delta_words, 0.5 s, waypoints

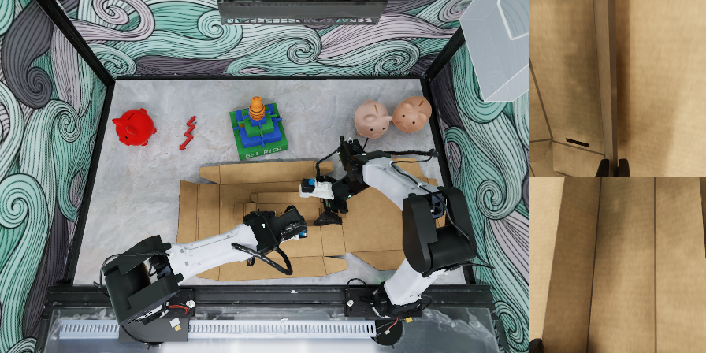R 145 855 222, -58 78 -24, -3 27 96, 98. L -8 855 165, -3 92 39, 3 39 -92, 4. Camera 893, 0 94 35, 100 0 0

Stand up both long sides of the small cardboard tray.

R left 1 down 4 near 2 tipaway 16 tipright 1 close 16 L right 1 near 4 tipnear 1 ccw 1 tipright 1 close 4
